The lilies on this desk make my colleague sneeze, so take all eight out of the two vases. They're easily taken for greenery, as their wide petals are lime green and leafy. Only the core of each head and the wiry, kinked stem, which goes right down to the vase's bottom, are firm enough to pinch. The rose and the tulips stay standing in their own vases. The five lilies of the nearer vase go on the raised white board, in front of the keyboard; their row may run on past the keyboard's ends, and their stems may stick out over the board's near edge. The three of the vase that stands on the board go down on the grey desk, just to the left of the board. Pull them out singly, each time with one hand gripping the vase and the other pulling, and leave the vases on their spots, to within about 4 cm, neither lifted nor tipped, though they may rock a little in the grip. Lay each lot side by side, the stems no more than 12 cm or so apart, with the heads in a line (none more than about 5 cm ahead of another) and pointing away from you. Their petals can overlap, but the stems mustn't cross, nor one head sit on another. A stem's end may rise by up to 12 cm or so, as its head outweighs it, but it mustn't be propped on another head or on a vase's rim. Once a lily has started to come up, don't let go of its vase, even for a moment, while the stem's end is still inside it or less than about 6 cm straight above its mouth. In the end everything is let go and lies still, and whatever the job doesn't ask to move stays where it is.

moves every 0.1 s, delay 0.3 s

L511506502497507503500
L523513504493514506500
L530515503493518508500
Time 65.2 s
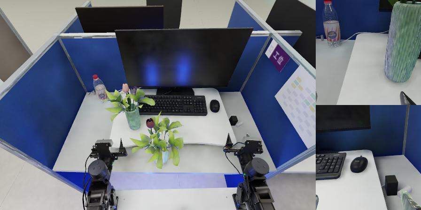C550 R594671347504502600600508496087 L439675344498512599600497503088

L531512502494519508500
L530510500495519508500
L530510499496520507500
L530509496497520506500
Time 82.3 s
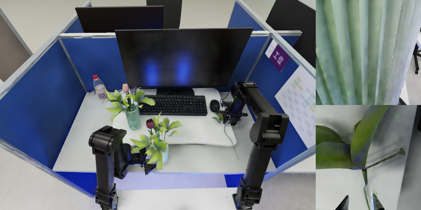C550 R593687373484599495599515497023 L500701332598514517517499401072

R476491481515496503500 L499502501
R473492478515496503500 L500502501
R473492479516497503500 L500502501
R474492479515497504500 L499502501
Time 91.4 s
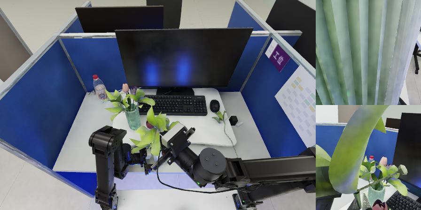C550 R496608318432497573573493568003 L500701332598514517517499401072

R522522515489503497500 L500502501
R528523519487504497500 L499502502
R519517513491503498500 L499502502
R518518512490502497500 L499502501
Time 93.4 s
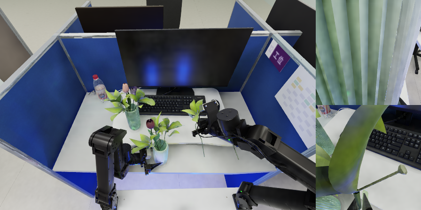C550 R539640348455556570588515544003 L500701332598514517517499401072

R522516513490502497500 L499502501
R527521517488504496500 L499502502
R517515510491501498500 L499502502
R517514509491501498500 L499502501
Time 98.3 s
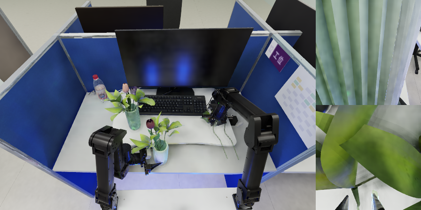C550 R578697375494600497600506497023 L500701332598514517517499401072

R465476478517499505500 L499502502
R466483482516500504500 L499502501
R469488484515500504500 L499502501
R470488485515501503500 L499502501
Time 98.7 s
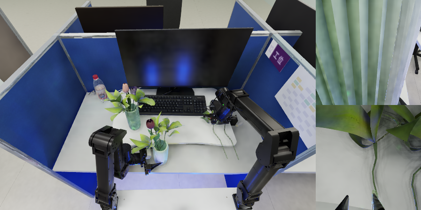C550 R572683368490598516599511499023 L500701332598514517517499401072

R470487485516501503500 L500502501
R470487484516501504500 L500502501
R471486485516501504500 L499502501
R470485485516502504500 L499502502
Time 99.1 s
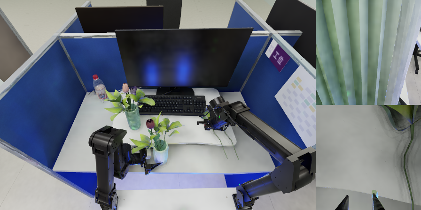C550 R560679359485594532599514503023 L500701332598514517517499401072

R472486486516502504500 L499502502
R472486486516502504500 L499502501
R471485485517502505500 L499502501
R474486488516502505500 L500502501
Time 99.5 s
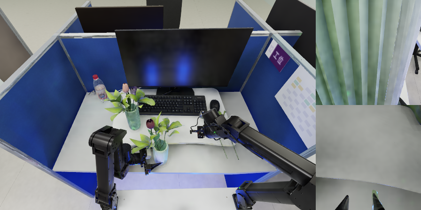C550 R549675351481586548598517507023 L500701332598514517517499401072

R475486488516502505500 L500502501
R473485486518502505500 L499502501
R478486489515502505500 L499502502
R478485489516503506500 L499502501
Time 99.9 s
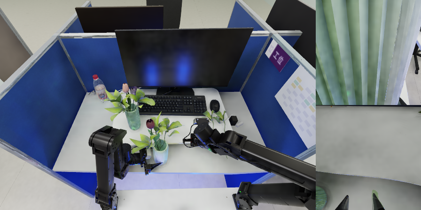C550 R539672343478575562597519512023 L500701332598514517517499401072

R474484486519502506500 L499502501
R480488490515502505500 L499502501
R481486490515503505500 L500502501
R478485487518502506500 L500502501
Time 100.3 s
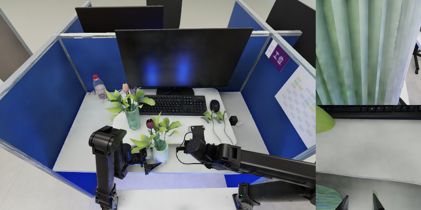C550 R529668337474561575596521517023 L500701332598514517517499401072

R483488490514501505500 L499502501
R485487493513502505500 L499502502
R484487491514502505500 L499502501
R484489490513501504500 L499502501
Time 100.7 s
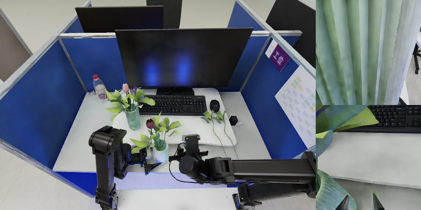C550 R521665331471543585595522521023 L500701332598514517517499401072

R490489494510501504500 L499502501
R492490495508501503500 L500502501
R492491495508501503500 L500502501
R493493495507501502500 L499502501
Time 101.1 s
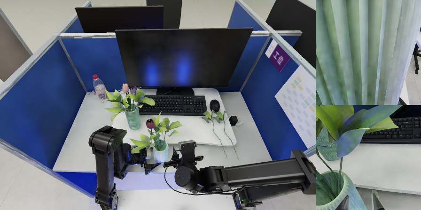C550 R516663327469531590594523524023 L500701332598514517517499401072

R494492496506502502500 L499502502
R494493496506501502500 L499502502
R494493496506501502500 L499502501
R494493495506501503500 L499502501
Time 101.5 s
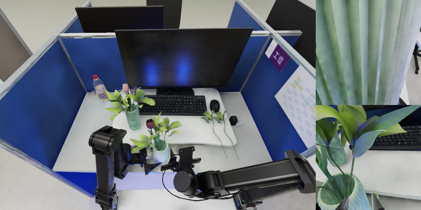C550 R513662325469524592594522526023 L500701332598514517517499401072

R496493497504501502500 L500502501
R499494499 L500502501
R500496500 L499502501
R500496500 L499502502
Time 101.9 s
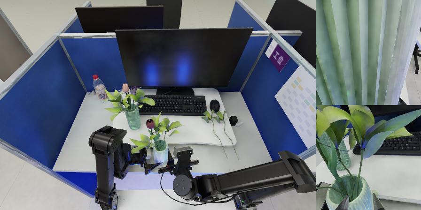C550 R510661324468518593594522528023 L500701332598514517517499401072

R500496500 L499502501
R500496499 L499502501
R500497499 L500502501
R500498500 L500502501
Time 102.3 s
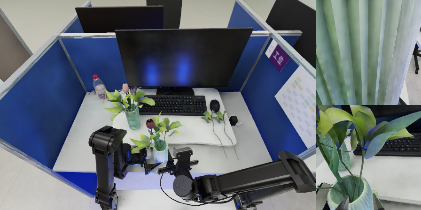C550 R510661324468517593594522528023 L500701332598514517517499401072

L499502501
L499502502
L499502502
L499502501
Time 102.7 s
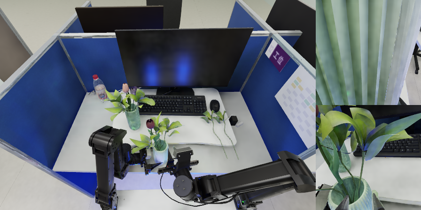C550 R510660324469516594594522527023 L500701332598514517517499401072

R495501514499504503500 L499502501
R490503528499507505500 L500502501
R488505531498507506500 L500502501
R487505530499503505500 L499502501
R488505533499502504500 L499502502
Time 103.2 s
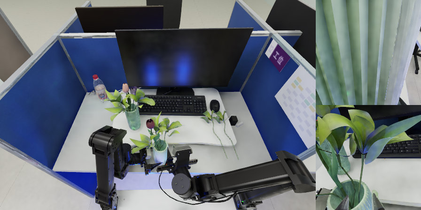C550 R509660329474516595594525522023 L500701332598514517517499401072

R489505533 L499502501
R489504530 L499502501
R492503517500498500494 L500502501
R495501505500498500494 L500502501
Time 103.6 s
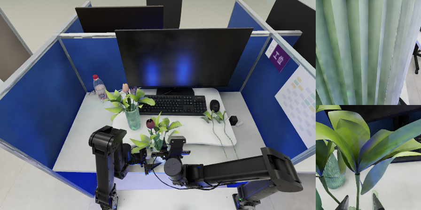C550 R506662340479516596594529516023 L500701332598514517517499401072

R497500500499498500488 L499502502
R497500500499498500490 L499502502
R498501499499498500492 L499502501
R499501499500499501495 L499502501
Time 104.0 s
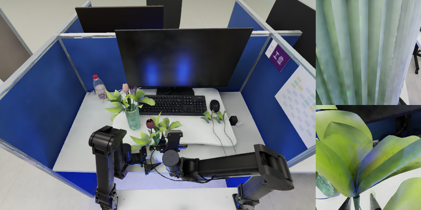C550 R504663346479516596594529516014 L500701332598514517517499401072

R499500500500499501495 L499502501
L500502501
L500502501
L499502501
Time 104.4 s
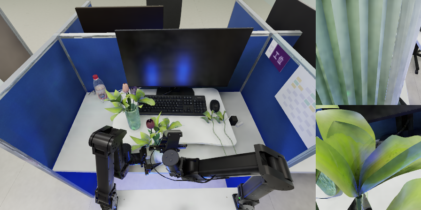C550 R503663346478516596594529517003 L500701332598514517517499401072

R499500499500500500504 L499502502
R501487498 L499502501
R503474496 L499502501
R505461495 L500502501
R507457496 L500502501
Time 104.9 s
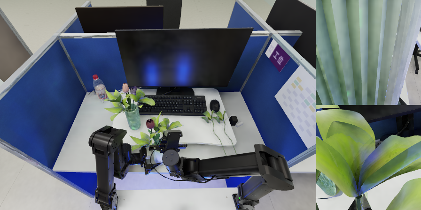C550 R503663346478516596594529517002 L500701332598514517517499401072

R509453500 L499502502
R510451503 L499502502
R512451507 L499502501
R513453510 L499502501
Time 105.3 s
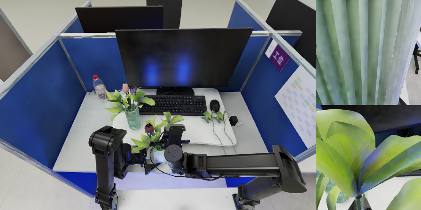C550 R505648345477516596594530518002 L500701332598514517517499401072

R514454511 L499502501
R514453512499500497500 L500502501
R513451511499500497500 L500502501
R512449509500500497500 L499502501
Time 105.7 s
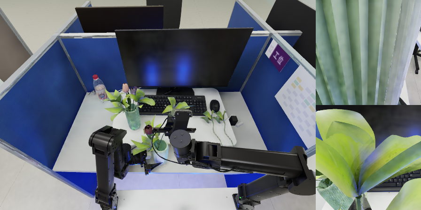C550 R508628348477515596593532517002 L500701332598514517517499401072

R507472505500500496500 L499502502
R502495502499500495500 L499502501
R499506501499500495500 L499502501
R500503501 L499502501
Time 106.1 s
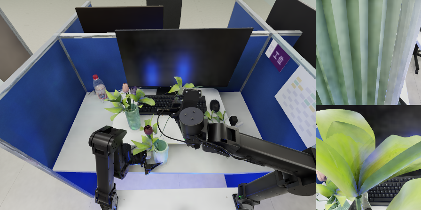C550 R513607352477515596593534517002 L500701332598514517517499401072

L500502501
L500502501
L499502501
L499502502
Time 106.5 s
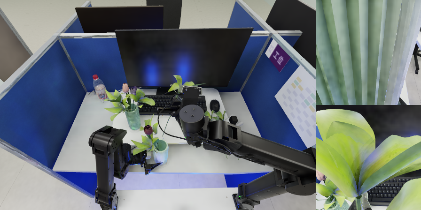C550 R513607352476516596594531518002 L500701332598514517517499401072

R508513505495500498500 L499502502
R515525510490500496500 L499502501
R517533511487499496500 L499502501
R511525506490498498500 L500502501
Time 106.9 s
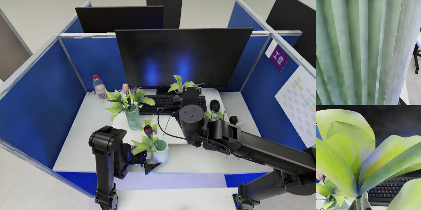C550 R513608352477517596594529517002 L500701332598514517517499401072

R510525506490498498500 L500502501
R513528508489498498500 L499502501
R517534510487498497500 L499502502
R511524506490498498500 L499502502
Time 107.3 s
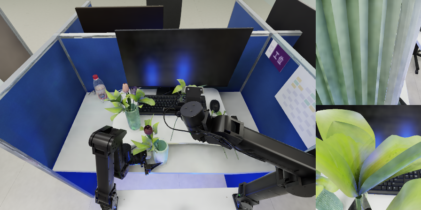C550 R519619357478532592596525514002 L500701332598514517517499401072

R511523506490499498500 L499502501
R513528508488499497500 L499502501
R516535510486498496500 L500502501
R509525505490498498500 L500502501
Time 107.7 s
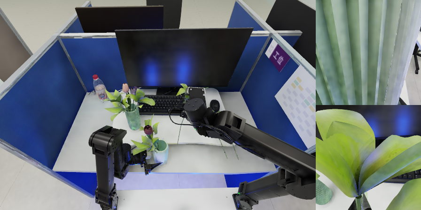C550 R524628360479544587597523512002 L500701332598514517517499401072

R509525504490498498500 L499502501
R512529507488498497500 L499502502
R515536509486498495500 L499502502
R514537508485498495500 L499502501
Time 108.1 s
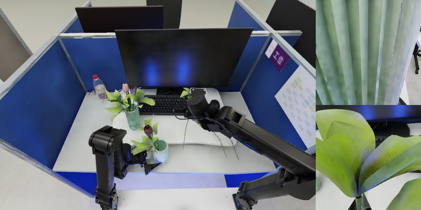C550 R530637364480557580597521509002 L500701332598514517517499401072

R514537508485497495500 L500502501
R513535507486497495500 L500502501
R512534506485497495500 L499502501
R513535506484497495500 L499502502
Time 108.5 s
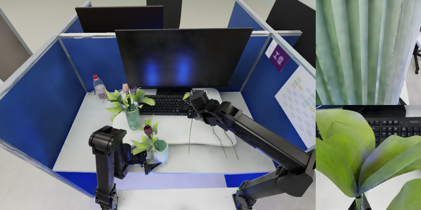C550 R537651368484572567598516506002 L500701332598514517517499401072

R512532505486498496500 L499502502
R511531505486498496500 L499502502
R511532506485497495500 L499502501
R510530504486498495500 L500502501
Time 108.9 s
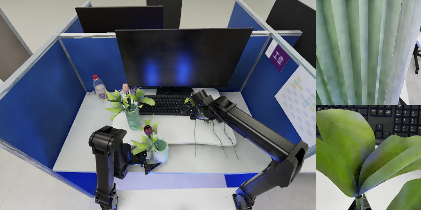C550 R542663371488584554599511506002 L500701332598514517517499401072

R511530503486498496500 L500502501
R511531504485498496500 L499502501
R511529504486498496500 L499502502
R508529501488498496500 L499502502
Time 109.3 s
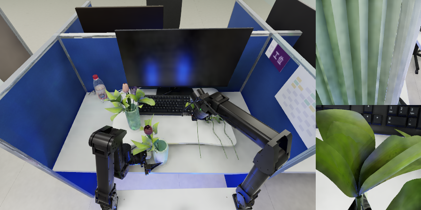C550 R546675374493592538600506506002 L500701332598514517517499401072

R506527501490498497500 L499502501
R506525501491498498500 L499502501
R505519500493499499500 L499502501
R502515499496499500500 L500502501
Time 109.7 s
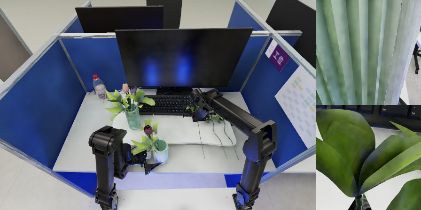C550 R550686377498597522600501507002 L500701332598514517517499401072

R500513498 L500502501
R499512498 L499502501
R499510498 L499502502
R499509498 L499502502
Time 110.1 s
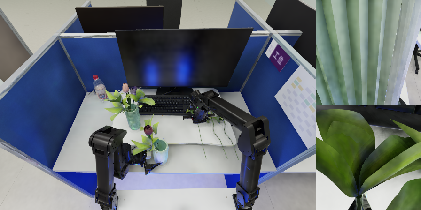C550 R552694377499599516600500508002 L500701332598514517517499401072

R500509497 L499502501
R500510497 L499502501
R500509497 L500502501
R499506498499500500522 L500502501
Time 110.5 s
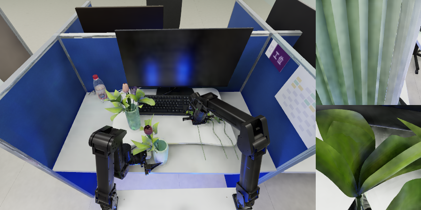C550 R552697377499599516600500508002 L500701332598514517517499401072

R499503498499500500522 L499502501
R500502498499500500514 L499502502
R500501497 L499502501
R500501497 L499502501
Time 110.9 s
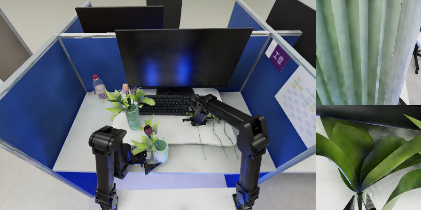C550 R552699377499599516600500508016 L500701332598514517517499401072

R500501497 L499502501
R500501498 L499502501
L500502501
L500502501
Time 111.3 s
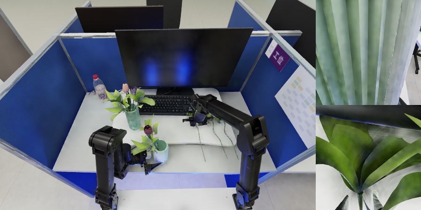C550 R552699377499599516600500508023 L500701332598514517517499401072

L499502501
L499502502
L499502502
L499502501
L500502501
L500502501
L499502502
R499479495501496504500 L499502502
R498459491503492508500 L499502501
R491460493504488513500 L499502501
R484475496503486515500 L499502501
R478492497501485515500 L500502501
R475497499502485516500 L500502501
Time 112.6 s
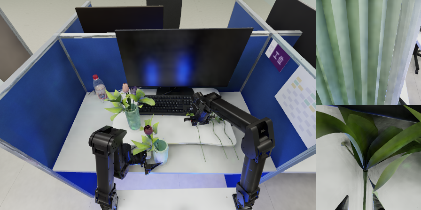C550 R551689374489598517598508516023 L500701332598514517517499401072

R474497501504485516500 L499502501
R475495501505485517500 L499502502
R476492500506485517500 L499502502
R477491499507485517500 L499502501
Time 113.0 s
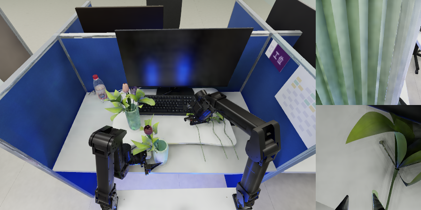C550 R543688373470595513592524531023 L500701332598514517517499401072

R477489498508485517500 L499502501
R478487497508485517500 L500502501
R478485496508485517500 L500502501
R478484495509486517500 L499502501
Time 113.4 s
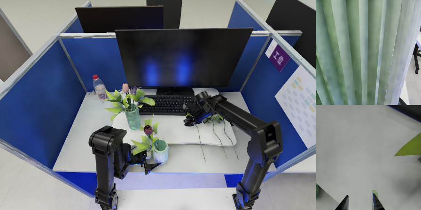C550 R535687371450586510578540547023 L500701332598514517517499401072

R478483493509486517500 L499502502
R477481493509485517500 L499502502
R477480491509485517500 L499502501
R478480489510485517500 L500502501
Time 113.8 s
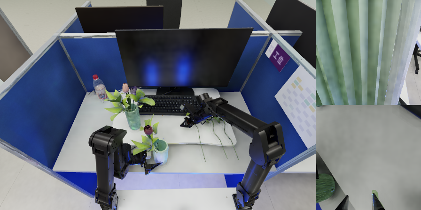C550 R528684368433574506560550562023 L500701332598514517517499401072

R479479487510485517500 L500502501
R479477486510485518500 L499502501
R480477484510485518500 L499502502
R481476483510485517500 L499502502
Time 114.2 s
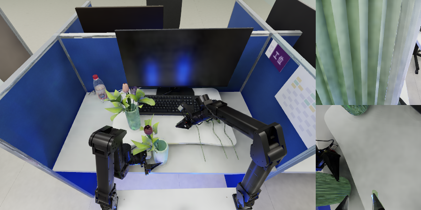C550 R519678364418557498535553577023 L500701332598514517517499401072

R483475482510485517500 L499502501
R486475480510485517500 L499502501
R488476478510486517500 L500502501
R490476477510486517500 L500502501
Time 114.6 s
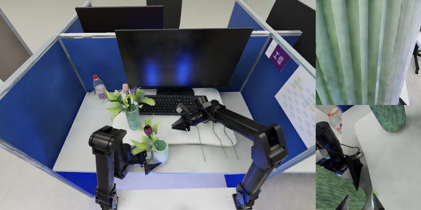C550 R513671357409541488511550586023 L500701332598514517517499401072

R492476477511485518500 L499502502
R494476477510485518500 L499502502
R496483485507490512500 L499502501
R499490493504495506500 L499502501
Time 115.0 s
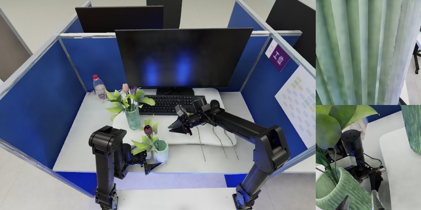C550 R509665350406527477490543590023 L500701332598514517517499401072

R500494498503498503500 L499502501
R500495499502499503500 L500502501
R500495499501499503500 L500502501
R500495499 L499502501
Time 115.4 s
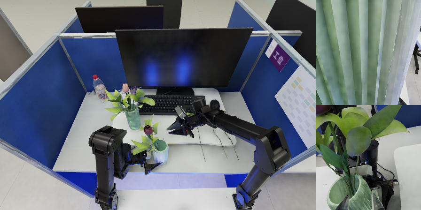C550 R508661346406518470477535591023 L500701332598514517517499401072

R500496499 L499502502
R500498500 L499502502
L499502501
L500502501
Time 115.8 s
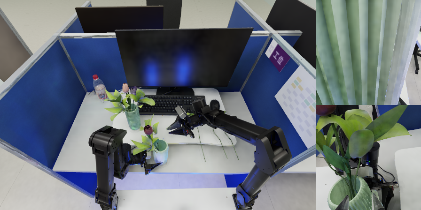C550 R508661346406516469476533591023 L500701332598514517517499401072

L500502501
L499502501
R489502496494498501500 L499502502
R477505492489496502500 L499502502
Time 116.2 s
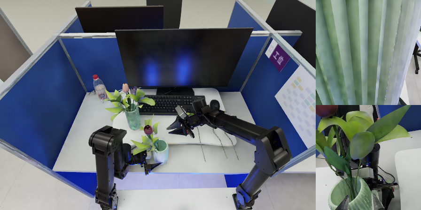C550 R508660346406516469475533591023 L500701332598514517517499401072

R470506490486495503500 L499502501
R471506491486496502500 L499502501
R469502491490498502500 L499502501
R467502490492499502500 L499502501
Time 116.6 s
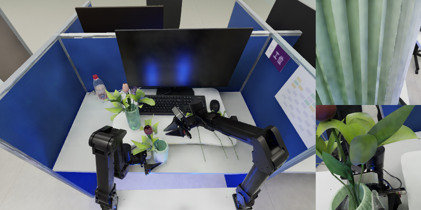C550 R501662343407510463471542586023 L500701332598514517517499401072

R467502491496501501500 L500502501
R469502493 L500502501
R480501497500503499494 L499502501
R491501502500503500494 L499502502
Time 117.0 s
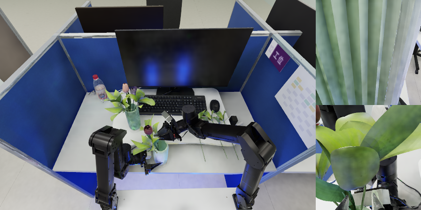C550 R491663338409504459466550580023 L500701332598514517517499401072

R497501506500503500488 L499502502
R497501505501502500490 L499502501
R498502505500502499492 L499502501
R498502504500502499495 L500502501
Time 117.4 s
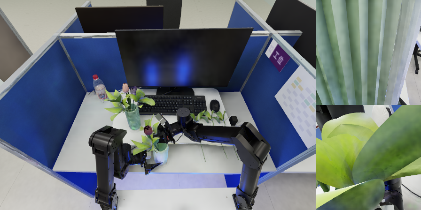C550 R485663335409504459466551579016 L500701332598514517517499401072

R498502503500502500495 L500502501
R499501502500501500495 L499502501
L499502502
R499501501500501500504 L499502502
